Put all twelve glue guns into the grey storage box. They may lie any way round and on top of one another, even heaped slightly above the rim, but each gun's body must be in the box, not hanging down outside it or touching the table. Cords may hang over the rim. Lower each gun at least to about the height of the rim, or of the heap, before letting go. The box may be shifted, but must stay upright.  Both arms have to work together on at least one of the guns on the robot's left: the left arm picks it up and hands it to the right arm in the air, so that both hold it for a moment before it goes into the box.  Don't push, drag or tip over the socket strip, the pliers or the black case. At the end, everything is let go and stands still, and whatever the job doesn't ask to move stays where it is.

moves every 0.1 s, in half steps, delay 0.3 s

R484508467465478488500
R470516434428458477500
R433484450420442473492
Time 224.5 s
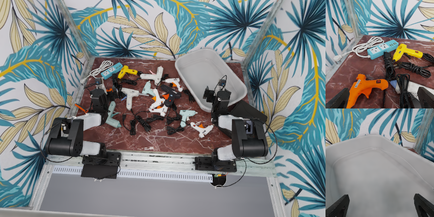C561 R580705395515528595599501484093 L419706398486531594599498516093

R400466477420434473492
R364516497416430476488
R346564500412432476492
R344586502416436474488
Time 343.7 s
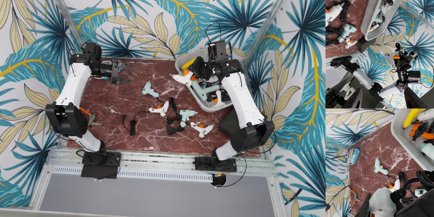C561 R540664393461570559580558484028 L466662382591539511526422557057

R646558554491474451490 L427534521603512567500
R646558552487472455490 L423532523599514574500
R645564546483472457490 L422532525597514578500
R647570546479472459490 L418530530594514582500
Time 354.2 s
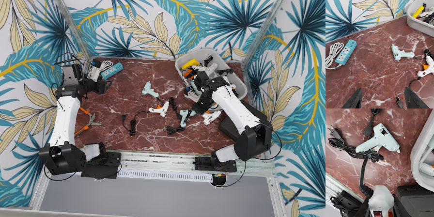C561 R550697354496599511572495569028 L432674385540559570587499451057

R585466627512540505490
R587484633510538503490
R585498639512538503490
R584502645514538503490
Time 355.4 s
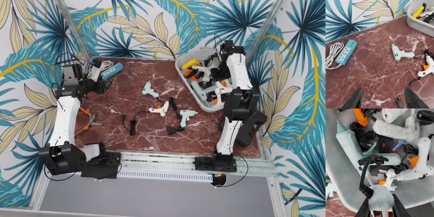C561 R579700401501599516597496523028 L432674385540559570587499451057

R494568496486504499490
R500532498494504498490
R502514494
R499512492
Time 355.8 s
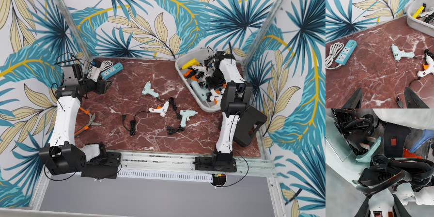C561 R578720401500600501598500521028 L432674385540559570587499451057

R501512492
R501512492
R501510492
R501508492
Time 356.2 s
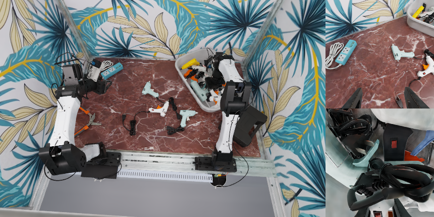C561 R578722401500600501598500520028 L432674385540559570587499451057

R499508492
R499508492
R499506492
R499506492
R499506492
R499506492
R499504492
R500504494
R500504494
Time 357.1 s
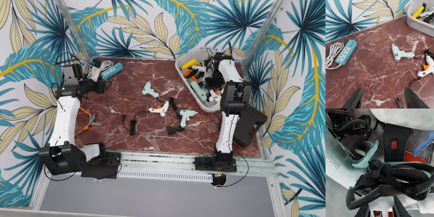C561 R578723401500600501598500519028 L432674385540559570587499451057

R500504494
R500504494496500500527
R500504494496500500527
R500502496498500500523
R503486514508500499500
R506474526516500499500
R506474526516500499500
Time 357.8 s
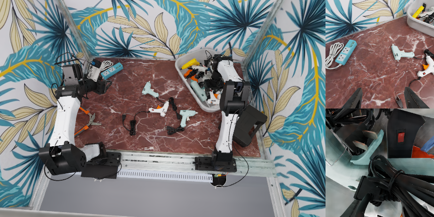C561 R577726398500600494598501519053 L432674385540559570587499451057

R505442516514504499500
R504410502512506499500
R498366502520514501500
R492340499526520500500
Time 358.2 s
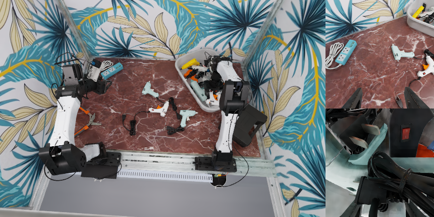C561 R577726397500600493598501520054 L432674385540559570587499451057

R462358468522528503500
R432390436514532503500
R403448400498534506500
R394490385490538507500
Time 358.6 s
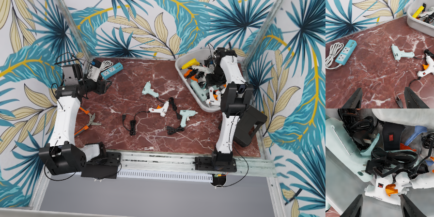C561 R577709400500600504599499514054 L432674385540559570587499451057

R396518387488542505500
R399526398492544505500
R400532410500542504500
R400540418504540504500
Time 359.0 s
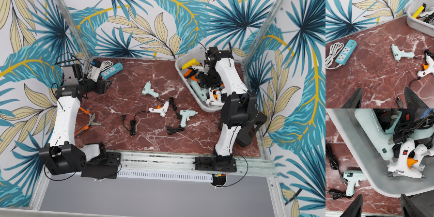C561 R561700384500600505600500502054 L432674385540559570587499451057

R411556422504534504500
R419566425504530502500
R442562440502524502500
R457552457502518502500
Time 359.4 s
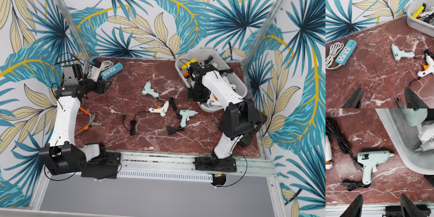C561 R545706366500600499599500489054 L432674385540559570587499451057

R477526485506514504500
R486508499508510503500
R492498507508508503500
R494496504506504504500
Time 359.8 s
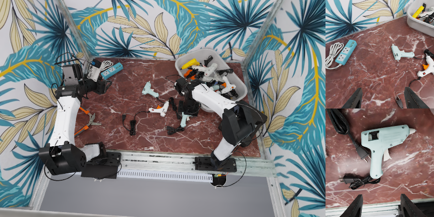C561 R536717354502600496598497482054 L432674385540559570587499451057

hold
hold
hold
hold
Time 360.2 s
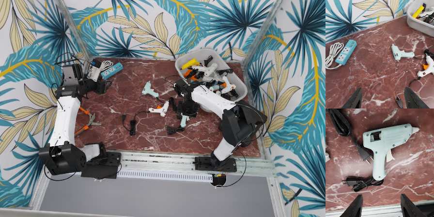C561 R534717354501600498598499479054 L432674385540559570587499451057

hold
hold
hold
R493526511504500502500
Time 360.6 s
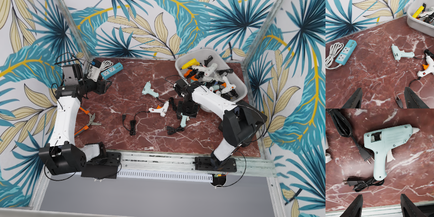C561 R534717354500600499598500479054 L432674385540559570587499451057

R485554521508498505500
R487578517506498504500
R489590515
R491588513500498500500
R493582513
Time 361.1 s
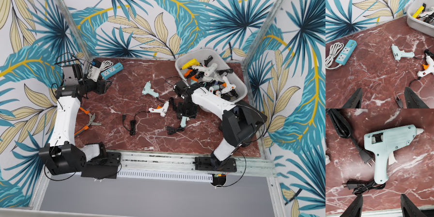C561 R534721354499600501598501479054 L432674385540559570587499451057

R495568508500498500500
R498560502498498498500
R500542502
R500528502
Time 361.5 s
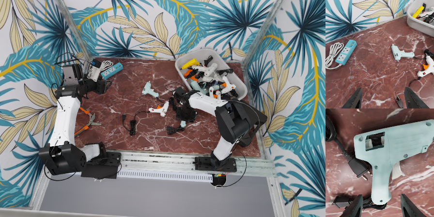C561 R534734354500600500598501479054 L432674385540559570587499451057

R498516504
R500512502
R502512498
R502512498
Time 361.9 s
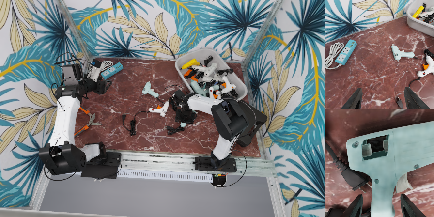C561 R534739354499600500598501479054 L432674385540559570587499451057

R502512498
R502508500
hold
hold
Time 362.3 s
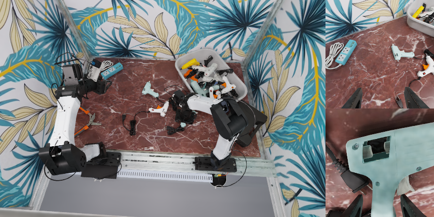C561 R533740354500600500598500479054 L432674385540559570587499451057

hold
hold
R500498502500500500460
R500498502500500500460
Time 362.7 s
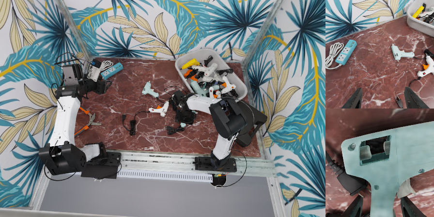C561 R534740354500600499598500479054 L432674385540559570587499451057

R500498500500502500464
R500498502500500500469
R500498502500500500469
R500498502500500500469
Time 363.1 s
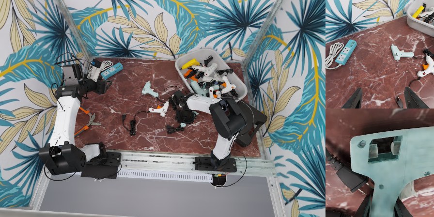C561 R534740354500600499598499479031 L432674385540559570587499451057

R488474477494502496490
R477450453487502491490
R475408456489500491490
R484374467494500494490
R507346489498500498490
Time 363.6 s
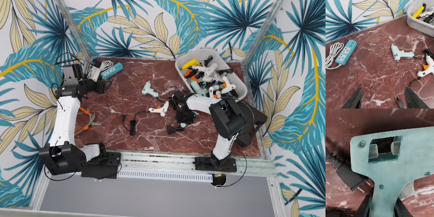C561 R533739353501600498598498480031 L432674385540559570587499451057

R520334501498496500490
R532336526502492502490
R539344546504488504490
R559374576510486505490
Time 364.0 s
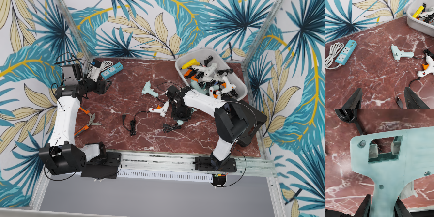C561 R528722352502600497599497483031 L432674385540559570587499451057

R573404597514486505490
R588452612514486501490
R590478620514484501490
R589492626518484499490
